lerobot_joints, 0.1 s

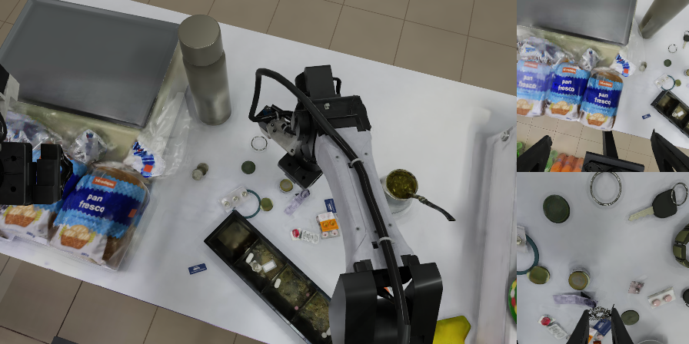R joints 24 139 125 -69 -3 -40, 454 4 66, 10 11 -99, 90 -43 4, 18. L joints 28 79 98 -85 7 12, 254 323 309, 42 9 -90, 25 -97 2, 92. Camera 153 -4 782, 35 11 -93, 30 -96 0
{"right_j1.pos": 24.0, "right_j2.pos": 138.6, "right_j3.pos": 124.9, "right_j4.pos": -69.0, "right_j5.pos": -3.1, "right_j6.pos": -40.0, "right_grip.pos": 20, "left_j1.pos": 27.8, "left_j2.pos": 78.6, "left_j3.pos": 98.0, "left_j4.pos": -85.3, "left_j5.pos": 7.0, "left_j6.pos": 11.9, "left_grip.pos": 100}

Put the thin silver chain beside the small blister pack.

{"right_j1.pos": 22.2, "right_j2.pos": 143.8, "right_j3.pos": 132.2, "right_j4.pos": -69.1, "right_j5.pos": -6.0, "right_j6.pos": -31.1, "right_grip.pos": 13, "left_j1.pos": 27.8, "left_j2.pos": 78.6, "left_j3.pos": 98.0, "left_j4.pos": -85.3, "left_j5.pos": 7.0, "left_j6.pos": 11.9, "left_grip.pos": 100}
